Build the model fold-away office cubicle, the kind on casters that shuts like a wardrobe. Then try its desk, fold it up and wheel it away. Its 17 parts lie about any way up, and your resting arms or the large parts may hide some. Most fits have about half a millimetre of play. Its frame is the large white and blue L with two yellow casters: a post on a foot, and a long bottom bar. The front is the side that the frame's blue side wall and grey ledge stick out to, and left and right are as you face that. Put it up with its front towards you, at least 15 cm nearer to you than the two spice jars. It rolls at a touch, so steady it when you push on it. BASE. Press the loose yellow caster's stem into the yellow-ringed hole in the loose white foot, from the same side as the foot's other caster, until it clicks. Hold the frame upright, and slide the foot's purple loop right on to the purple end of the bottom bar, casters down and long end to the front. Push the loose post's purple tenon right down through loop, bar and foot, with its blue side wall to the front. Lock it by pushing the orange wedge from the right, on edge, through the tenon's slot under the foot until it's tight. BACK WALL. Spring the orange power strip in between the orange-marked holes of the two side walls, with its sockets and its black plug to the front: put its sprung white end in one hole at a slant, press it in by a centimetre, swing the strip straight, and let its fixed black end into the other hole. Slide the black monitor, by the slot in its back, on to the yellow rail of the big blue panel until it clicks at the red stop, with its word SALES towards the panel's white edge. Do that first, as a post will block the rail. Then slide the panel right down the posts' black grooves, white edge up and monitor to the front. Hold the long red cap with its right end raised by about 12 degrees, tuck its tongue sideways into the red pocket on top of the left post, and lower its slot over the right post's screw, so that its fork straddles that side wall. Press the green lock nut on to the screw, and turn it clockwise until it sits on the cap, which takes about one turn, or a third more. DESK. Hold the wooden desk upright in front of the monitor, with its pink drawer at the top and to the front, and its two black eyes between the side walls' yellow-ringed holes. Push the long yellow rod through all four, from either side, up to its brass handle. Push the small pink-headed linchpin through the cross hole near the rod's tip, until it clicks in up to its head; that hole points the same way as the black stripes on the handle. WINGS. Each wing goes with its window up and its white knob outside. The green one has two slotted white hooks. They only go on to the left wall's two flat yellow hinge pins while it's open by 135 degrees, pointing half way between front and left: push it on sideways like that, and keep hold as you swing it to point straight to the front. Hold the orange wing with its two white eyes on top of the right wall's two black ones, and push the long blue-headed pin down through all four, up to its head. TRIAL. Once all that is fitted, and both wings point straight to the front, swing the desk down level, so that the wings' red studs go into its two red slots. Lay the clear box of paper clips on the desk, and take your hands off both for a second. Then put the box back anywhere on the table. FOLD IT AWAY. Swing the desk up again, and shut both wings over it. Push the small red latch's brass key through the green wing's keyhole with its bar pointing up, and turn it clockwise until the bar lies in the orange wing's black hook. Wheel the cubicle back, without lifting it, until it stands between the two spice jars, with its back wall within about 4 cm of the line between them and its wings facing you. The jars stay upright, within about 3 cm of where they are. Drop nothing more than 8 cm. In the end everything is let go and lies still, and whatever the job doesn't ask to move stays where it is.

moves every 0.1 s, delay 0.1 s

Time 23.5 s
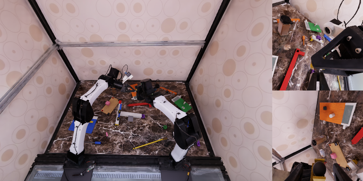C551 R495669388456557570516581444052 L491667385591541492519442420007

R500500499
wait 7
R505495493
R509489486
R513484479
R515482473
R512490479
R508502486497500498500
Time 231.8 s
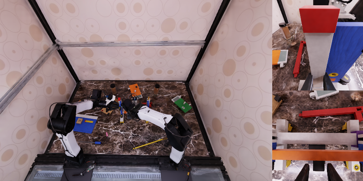C551 R492698354498588547600501503030 L464689365597526502502500400020

hold
hold
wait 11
L500500500500500500514
L500500500500500500512
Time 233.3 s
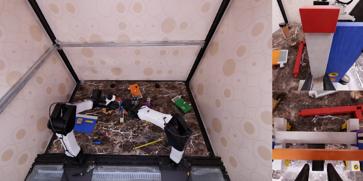C551 R493698354498588547600500503030 L464689365597526502502500400020

L500500500500500500510
L500502499
L499503498
L499503498
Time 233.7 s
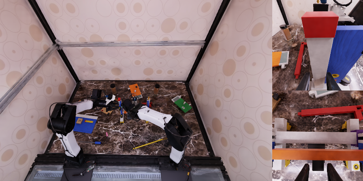C551 R493698354498588547600500503030 L465688365597525502502502400031

L499503498
L500503498
L500503498
L500502499
L500502499
L500502499
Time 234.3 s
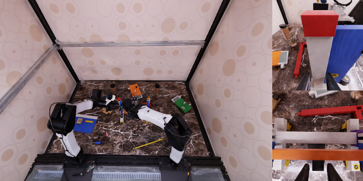C551 R493698354498588547600500503030 L465688365597525502502501400031

hold
hold
R500494497 L493500500
R500488494 L487498500
R501479489 L477495499500499501500
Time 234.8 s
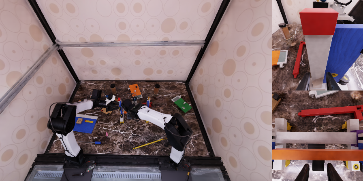C551 R492697354498588547600501503030 L464689364597526501502499400031

R502471484 L470491501500498501500
R510464477499503502500 L466492498497494505500
R519459473498506503500 L467495494494492508500
R522465476498507503500 L475496492494492508500
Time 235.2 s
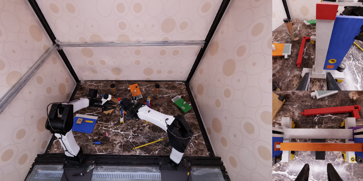C551 R493690350498589546600502501030 L454688365595530507508495400031

R530477478495512504500 L473500492493490510500
R538490478492517505500 L469506491490487512500
R534498482492514504500 L474508492490489510500
R541503482491517504500 L472508491488488512500
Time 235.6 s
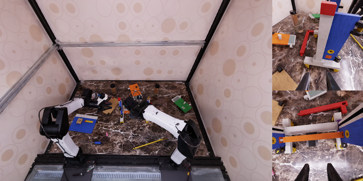C551 R500683345497590543599509488030 L446687363591540515520491402031

R544507481490519505500 L470509491487486513500
R535508483491515504500 L475508492489489511500
R537507483491516505500 L472508491488487511500
R539508482490518506500 L469510490487486513500
